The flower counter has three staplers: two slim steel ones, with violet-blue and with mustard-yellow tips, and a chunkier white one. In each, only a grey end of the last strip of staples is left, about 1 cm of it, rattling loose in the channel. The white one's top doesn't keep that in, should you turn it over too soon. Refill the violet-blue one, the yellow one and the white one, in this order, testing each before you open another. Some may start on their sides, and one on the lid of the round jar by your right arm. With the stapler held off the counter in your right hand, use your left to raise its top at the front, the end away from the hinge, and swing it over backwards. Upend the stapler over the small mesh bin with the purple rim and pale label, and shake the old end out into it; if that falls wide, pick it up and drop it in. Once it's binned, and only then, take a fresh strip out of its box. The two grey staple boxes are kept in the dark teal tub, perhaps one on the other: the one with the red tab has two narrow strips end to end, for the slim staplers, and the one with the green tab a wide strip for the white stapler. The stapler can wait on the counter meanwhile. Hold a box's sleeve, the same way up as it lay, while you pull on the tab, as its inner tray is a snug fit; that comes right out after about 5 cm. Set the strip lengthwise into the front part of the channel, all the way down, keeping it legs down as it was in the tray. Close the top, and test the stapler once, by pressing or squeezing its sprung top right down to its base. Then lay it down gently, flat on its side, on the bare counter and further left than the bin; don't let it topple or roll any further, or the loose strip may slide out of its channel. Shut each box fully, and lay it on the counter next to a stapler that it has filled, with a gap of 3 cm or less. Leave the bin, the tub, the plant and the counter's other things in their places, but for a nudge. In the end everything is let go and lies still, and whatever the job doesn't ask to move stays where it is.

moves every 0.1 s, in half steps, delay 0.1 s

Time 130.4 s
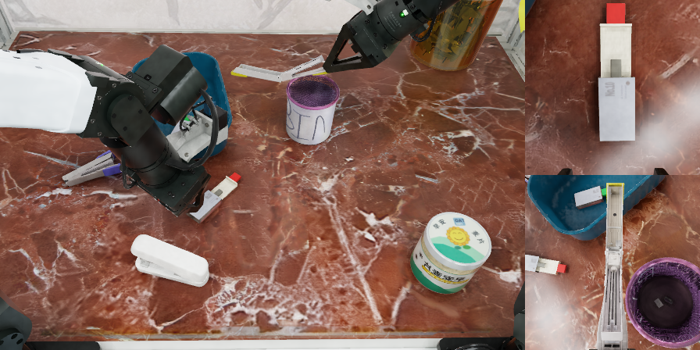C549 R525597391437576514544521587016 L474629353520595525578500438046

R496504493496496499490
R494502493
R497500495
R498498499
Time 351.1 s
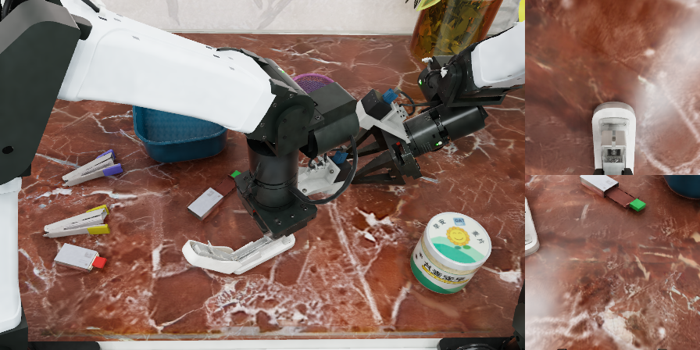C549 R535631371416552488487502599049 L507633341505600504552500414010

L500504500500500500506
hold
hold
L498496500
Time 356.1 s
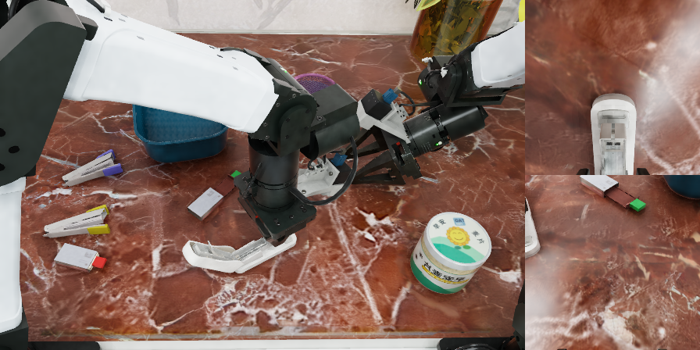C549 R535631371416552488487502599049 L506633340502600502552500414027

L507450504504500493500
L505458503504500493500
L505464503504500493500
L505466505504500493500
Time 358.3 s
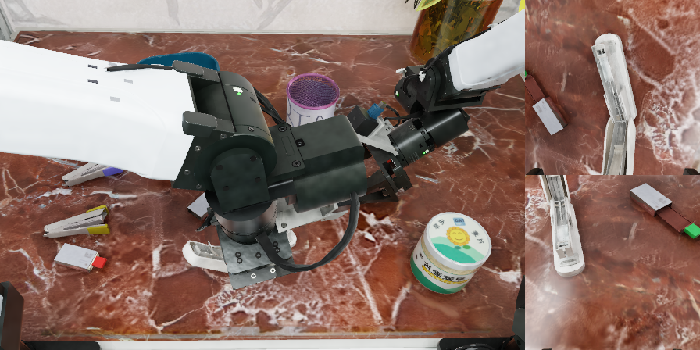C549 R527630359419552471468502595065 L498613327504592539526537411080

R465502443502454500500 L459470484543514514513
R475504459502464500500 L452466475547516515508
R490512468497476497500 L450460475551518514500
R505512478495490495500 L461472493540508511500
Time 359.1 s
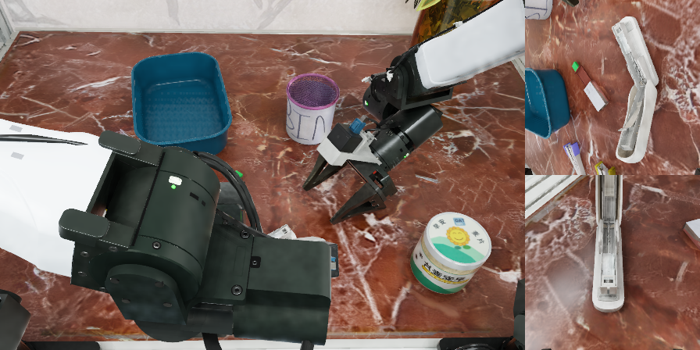C549 R522630351427552455448500585066 L490602316510573567503567426093

R501506498 L473482507526502506500
R501504498 L475486506526502506500
L478486501524504506500
L480486501524504506500
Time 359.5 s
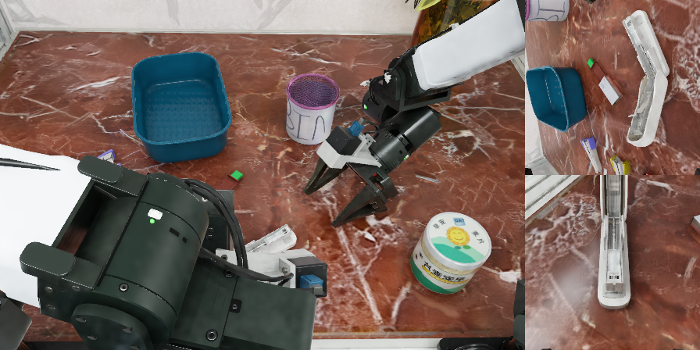C549 R522630350428552454447502585066 L488599315512568572500573432093

L480486503522504507500
L480486503522504507500
L482488502522504505500
L485490506519502503500
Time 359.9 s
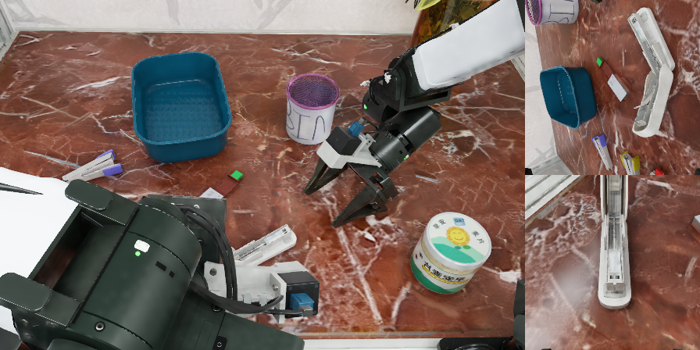C549 R522630350428552454447502585066 L486598313513564576497576435093

L488494509517500504500
L489498513513498503500
L491500513513498503500
L492500510511500503500
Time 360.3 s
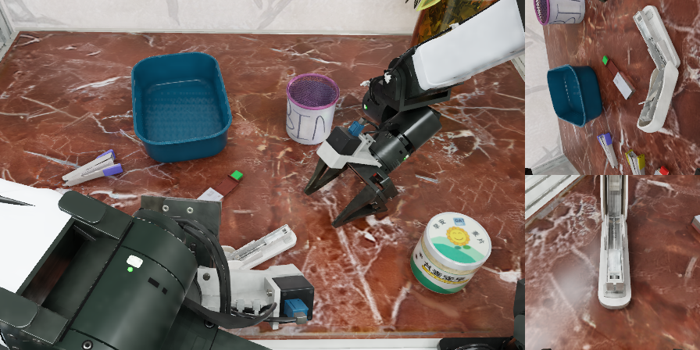C549 R522630350428552454447502585066 L485597313513562577497578438093

L492500510511500503500
L496500507509500504500
L497500505507500502500
hold
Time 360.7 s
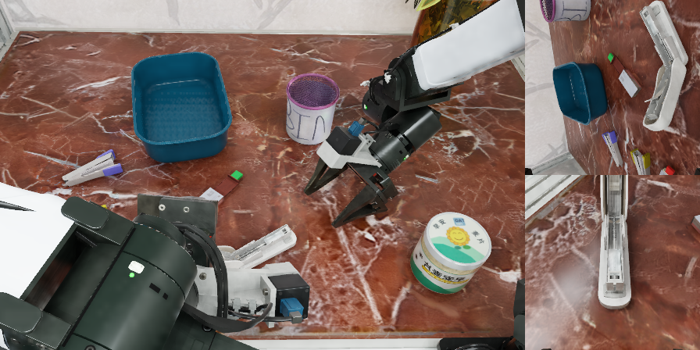C549 R522630350428552454447502585066 L484596314513559580497580441093

hold
hold
hold
hold
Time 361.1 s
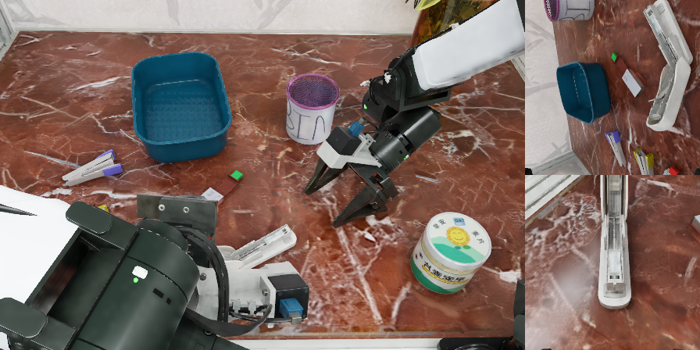C549 R522630350428552454447502585066 L484596314512558581496581442093

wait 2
R483512492
R469526483
R455536478
R448540482
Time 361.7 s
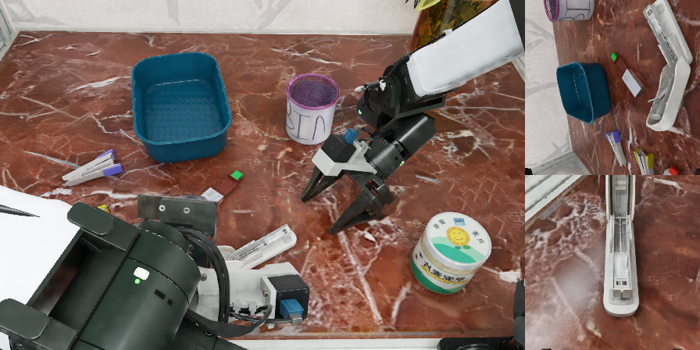C549 R520633347430553452446503584066 L484597314512558581496581442093

R456530499503506505500
R467520506503506505500
R479508514501506506500
R484504512500506506500
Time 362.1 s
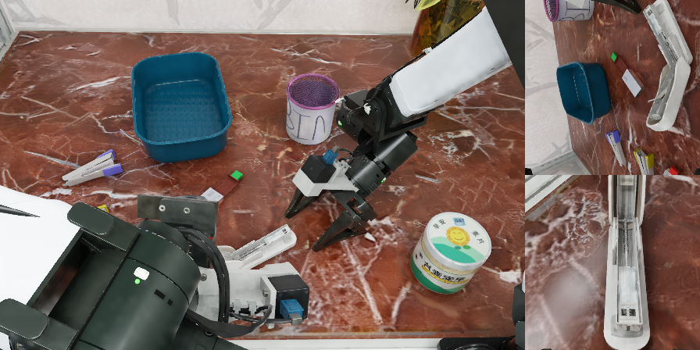C549 R515637344430554453445502584066 L484597314512558581496581442093

R484506504498504507500
R481510499497504505500
R475514492497502505500
R473516490497502505500
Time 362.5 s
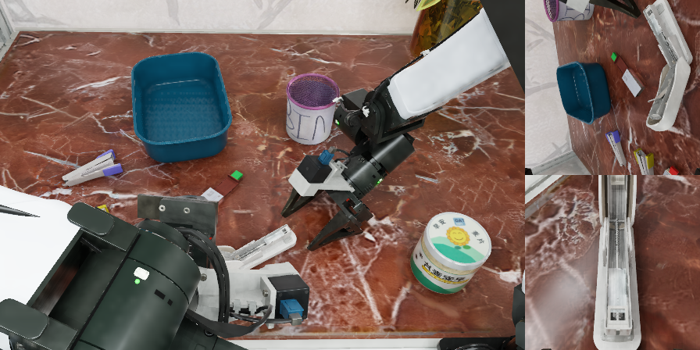C549 R514638345430554454446502584066 L484597314512558581496581442093

R474512494498502507500
R479510499498504507500
R484506502498504507500
R488504503497502505500
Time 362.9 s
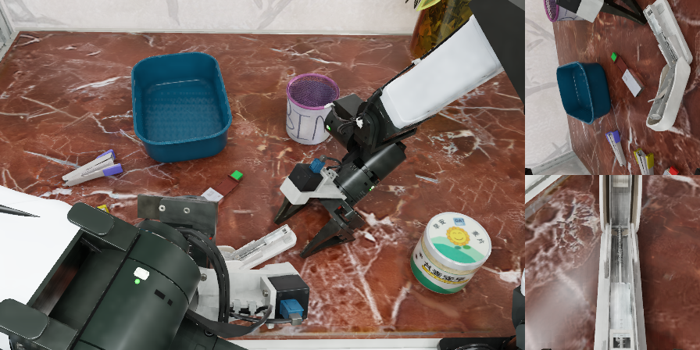C549 R511640343430554454446502584066 L484597314512558581496581442093

R490502502
R490502502
R491506504
R491510504
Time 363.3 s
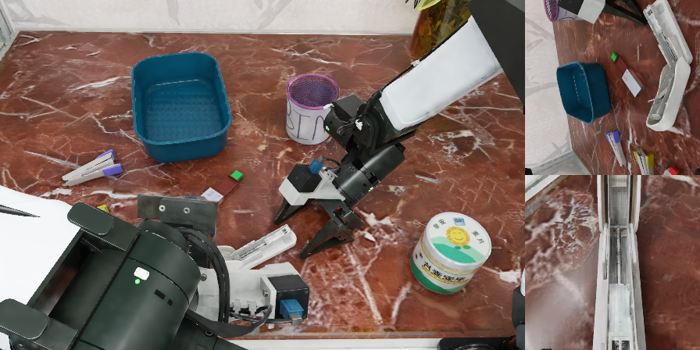C549 R511640343429554454447502585066 L484597314512558581496581442093

R491508504
R495508505
R495508505502502501460
R497508505502502500460
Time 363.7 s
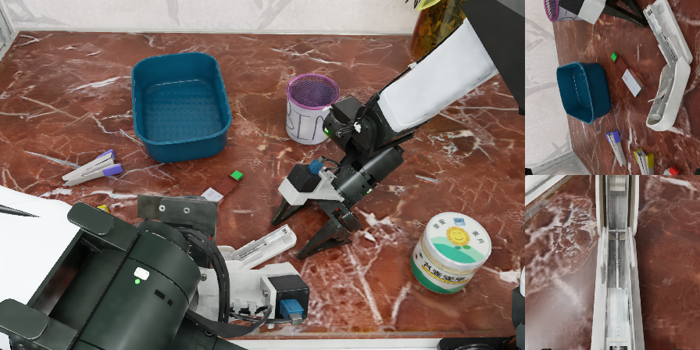C549 R510640343428552454447502585048 L484597314512558581496581442093

R497508505500500500460
R499506502500500500472
R499506502500500500473
R500506502502500500473
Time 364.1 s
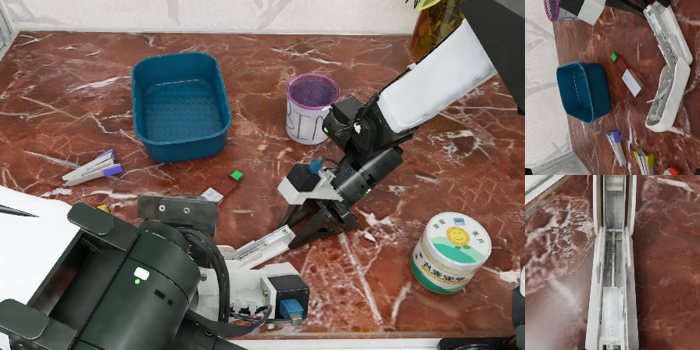C549 R510640343428551454447502585028 L484597314512558581496581442093

R500506502
R500484502500500498490
R500460502
R502450500484508496490 L501514520
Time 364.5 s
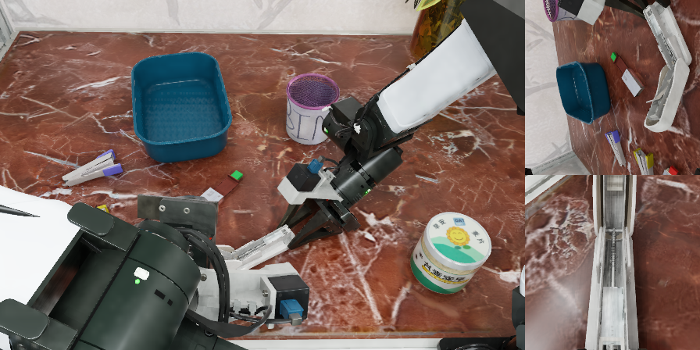C549 R510640343428551454447502585028 L484597314512558581496581442093

R502438500472516497490 L500530539
R501430498462522497490 L502540555
R500426498459524502490 L508532558499502494500
R498430500467522506490 L518516541499504490500
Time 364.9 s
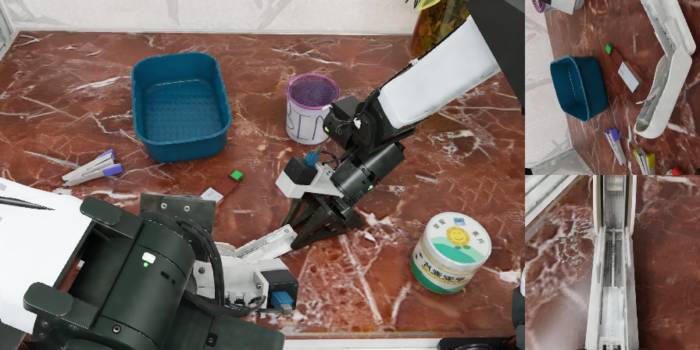C549 R511638341429551452452516587028 L482603320508559580493581442093

R498426500463524507490 L524502523501506489500
R501422496459526508490 L525492508501506489500
R500430494465520509490 L518490506501502489500
R502430491465520509490 L510488506502500491500
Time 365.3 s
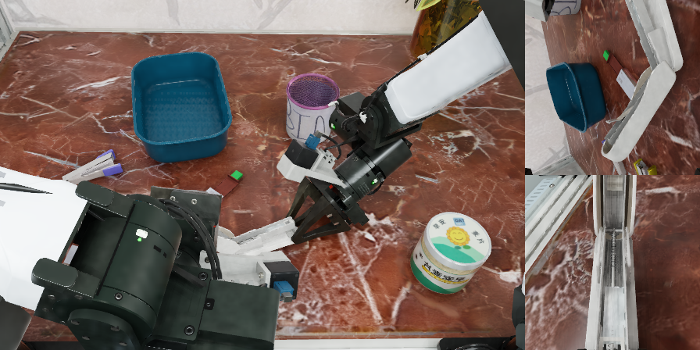C549 R511633341425545452462531587028 L483606323510559580492580441093

R502434491467520508490 L506488507502498491500
R502434491468520510490 L506488507502498491500
R501438496476516510490 L504490507502498493500
R500440500478516512490 L503490505502500493500
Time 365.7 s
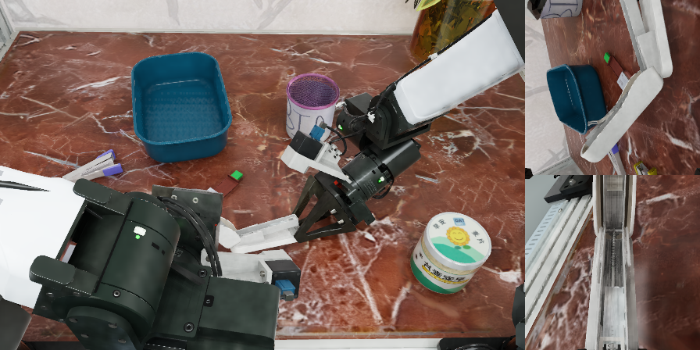C549 R512630339422540452470544584028 L484605323511559580493580441093

R500442500478516512490 L503494503
R501440498476516512490 L501496504
R500440500476516512490
R499444504483514513490
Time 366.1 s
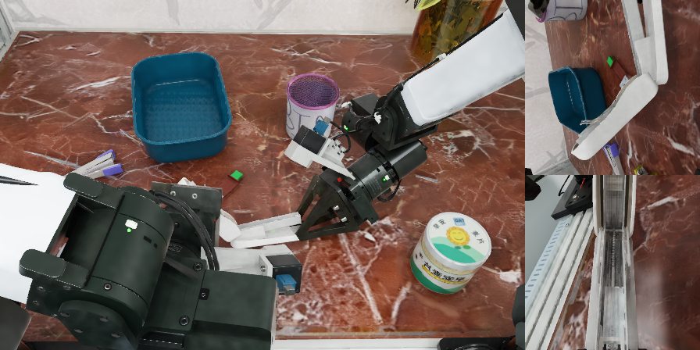C549 R512627338420535452477555580028 L484604324513559580495581441093

R499450504489510513490
R498454507496508516490
R498458507500506515490
R498458507500504516490
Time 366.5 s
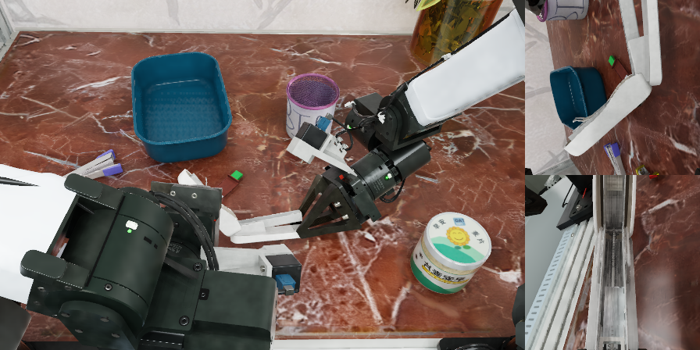C549 R513626338418534453480560577028 L484604324513558580495581442093

R496458507502504516490
R498464507501502514490
R497476503501502510490
R498488500
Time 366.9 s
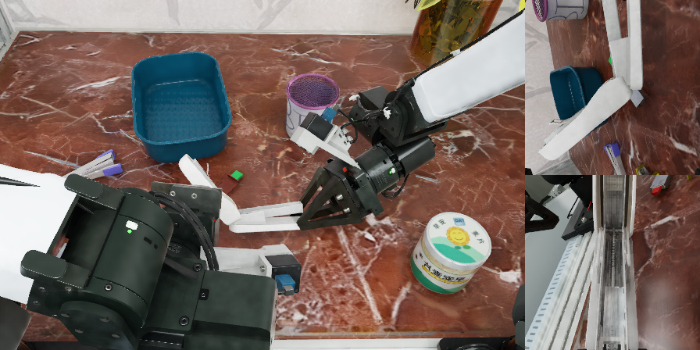C549 R512621339416529455478558578028 L484604324513558580495581442093

hold
hold
hold
hold
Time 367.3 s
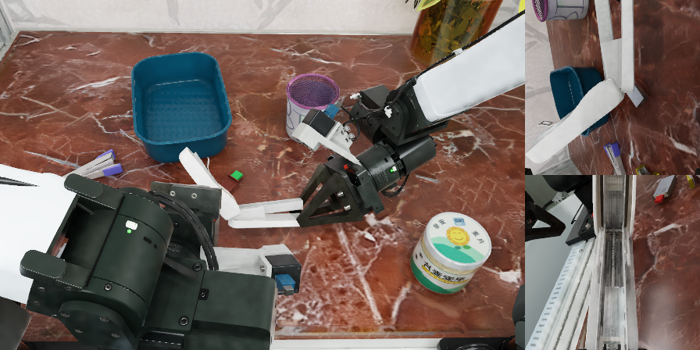C549 R512620339415527455477558578028 L484604324513558580495581442093

hold
L479520507498500499500
L459538517496500499500
L442554523493500498500
L464540513491502496500
L501532529491504496500
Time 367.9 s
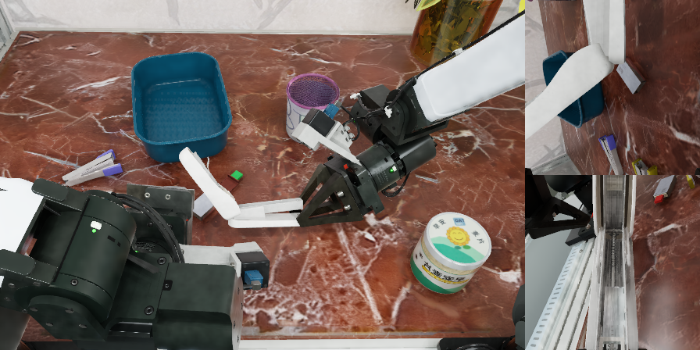C549 R512620339415527455477558578028 L475610328511558581496581442093

L528530547491506496500
L532528544493506498500
L556506535493512496500
L584482530494514493500
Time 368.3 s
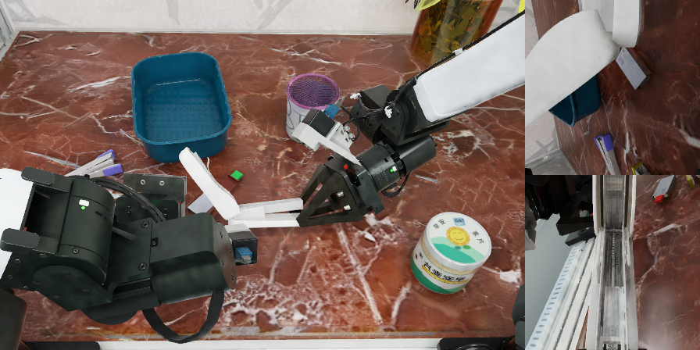C549 R512620339415527455477558578028 L474614336508560580496580440093

L578480524494512493500
L594480520496510491500
L600486514496510491500
L587492511494508491500
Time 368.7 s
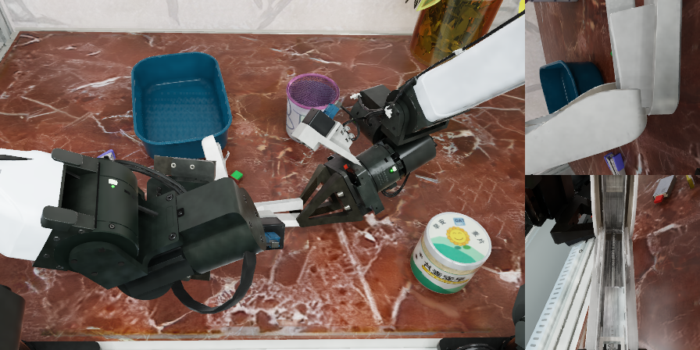C549 R512620339415527455477558578028 L482612340509560580494580440093

L584500506493506489500
L576506499493504489500
L577512495494504491500
L570512493494504491500
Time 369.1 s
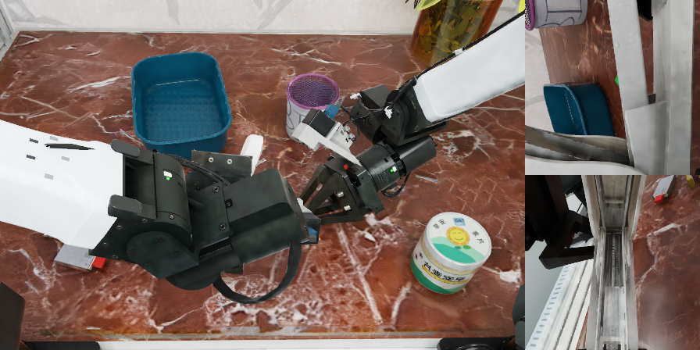C549 R512620339415527455477558578028 L492613342509560579493580440093

L562510491495504489494
L557508490495504487494
L553506489495504487488
L549506490495502487488
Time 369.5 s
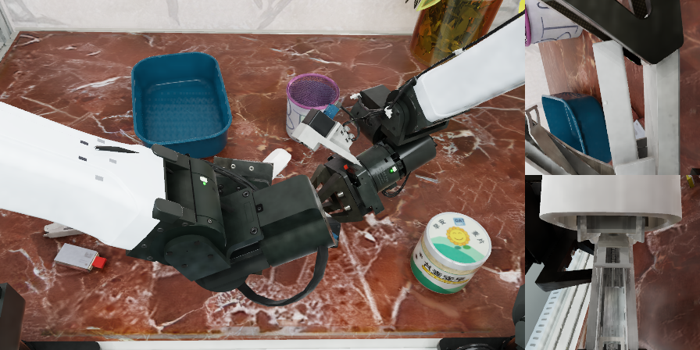C549 R512620339415528455477558578028 L496615342509561579492580440086

L548504488495502489488
L548506488495502489488
L547508488495502489492
L541506490495502489500
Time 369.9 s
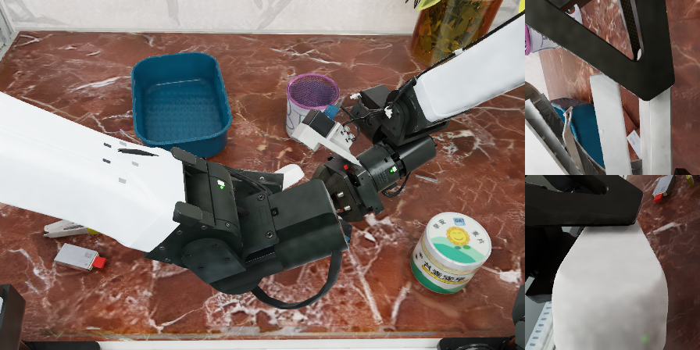C549 R512620339415528455477558578028 L500616342510561579493579440067

L534502489496502491500
L531500490496502491500
L531498490496502491500
L529500491496502491500
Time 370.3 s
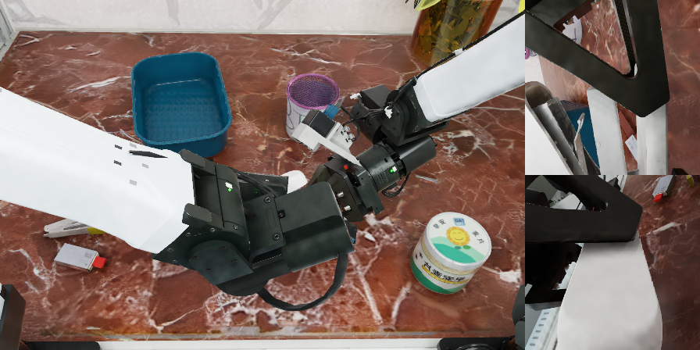C549 R512620339415528455477558578028 L501617342510561579493579440067

L528500489496502491500
L522502490496502493500
L515504492497502495494
L507504496497502497494
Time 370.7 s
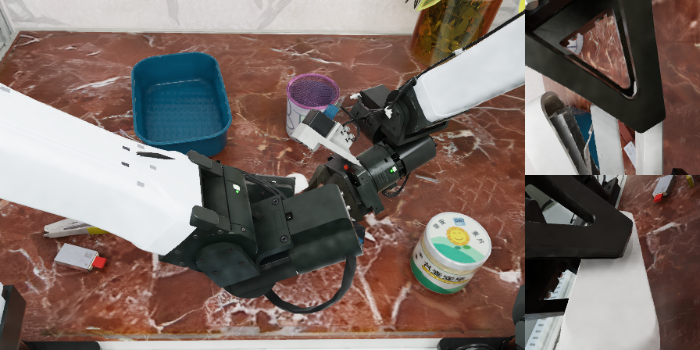C549 R512620339415528455477558578028 L503616341512561578495579439065

L506502499498502499488
L502502500498500499488
L501502498498502500488
R499496502 L500504498498502500488
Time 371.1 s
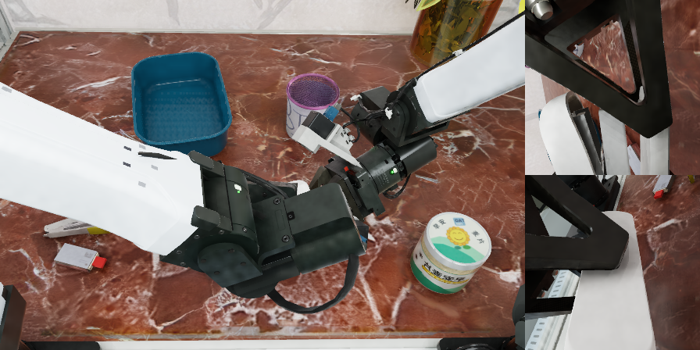C549 R512621338416528455478559578028 L504616341513561578497579439051

R499496502 L500502500500500500488
R499498502 L498500500502500500488
L499500502502500501488
L499498502502500501494
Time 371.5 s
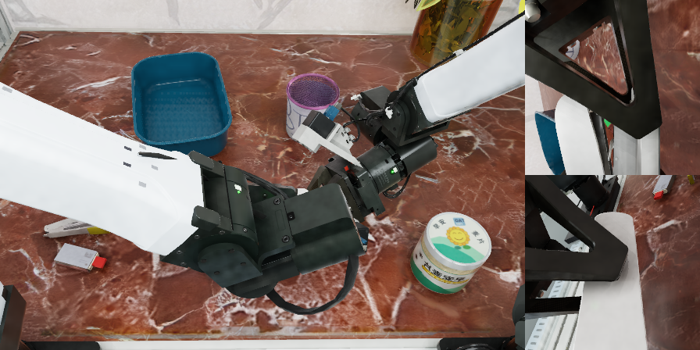C549 R512620338415528455478559578028 L505617341513562577496578438043

L499500502502500501494
L499500502502500500494
L499498502502500500504
L498500500
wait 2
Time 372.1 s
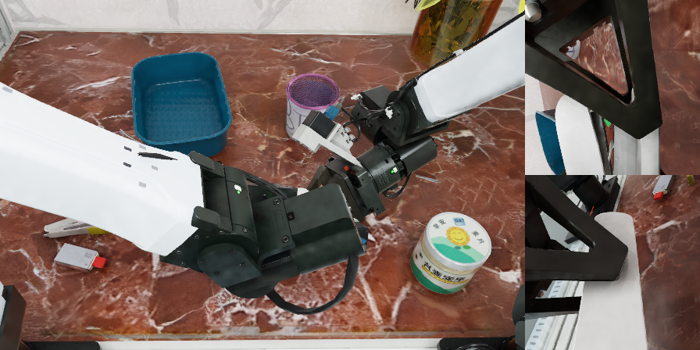C549 R512620339415528455478558578028 L504617341513562578496579438043

hold
hold
hold
L498500499499500502518
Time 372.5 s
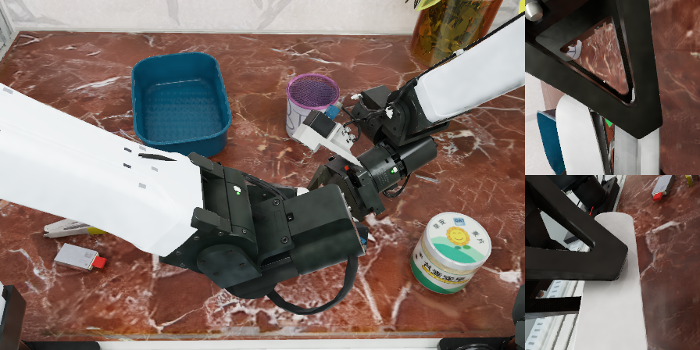C549 R512620339415528455478558579028 L504617341513561578497579439043

L498500499498500500518
L500500498498500500512
hold
hold
